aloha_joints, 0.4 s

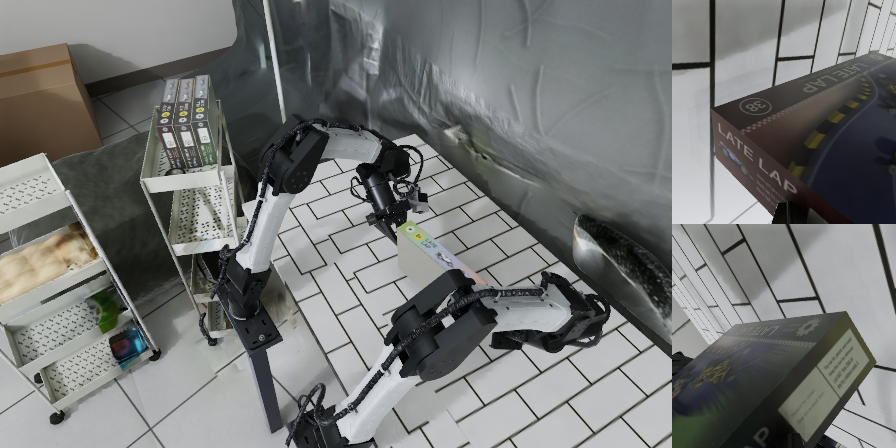R joints -11 117 92 -74 -49 15, 378 -134 118, 5 75 -66, -47 -56 -68, 0. L joints 8 118 88 -70 49 7, 366 110 97, -1 -77 -64, 10 -64 76, 0. Camera -142 -441 930, 36 59 -72, 85 -52 0
[0.136, 2.054, 1.528, -1.222, 0.864, 0.115, 0.00, -0.190, 2.036, 1.611, -1.289, -0.850, 0.259, 0.00]

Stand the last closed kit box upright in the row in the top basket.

[0.123, 2.065, 1.436, -1.175, 0.958, 0.109, 0.00, -0.157, 2.050, 1.510, -1.202, -0.884, 0.287, 0.00]
